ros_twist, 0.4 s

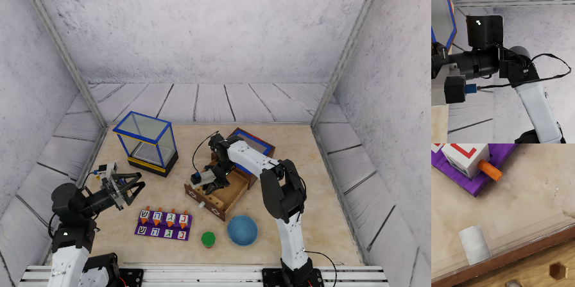R 291 -9 91, -29 49 -82, 86 51 0, 23. L 219 189 284, 59 -81 -2, 0 -2 100, 49. Camera -141 -46 879, 65 0 -76, 0 -100 0

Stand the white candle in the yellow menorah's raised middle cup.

right_twist: {linear: {x: -0.004, y: 0.010, z: -0.015}, angular: {x: 0.00, y: 0.00, z: 0.00}}
right_gripper: {position: 0.024}
left_twist: {linear: {x: 0.001, y: -0.002, z: 0.000}, angular: {x: 0.00, y: 0.00, z: 0.00}}
left_gripper: {position: 0.050}
